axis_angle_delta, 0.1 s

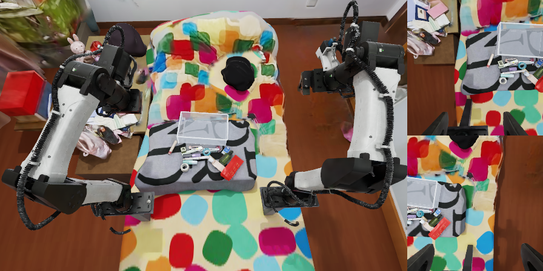R 273 -352 474, 47 1 -88, 1 -100 0, 94. L 245 239 440, 38 -1 -92, -6 -100 -1, 58. Camera -174 21 996, 48 -2 -88, -4 -100 0

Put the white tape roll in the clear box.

left position: -0.9 -1.5 -0.9; rotation: 0.08 -0.08 0.99 4.1; gripper: 5.7
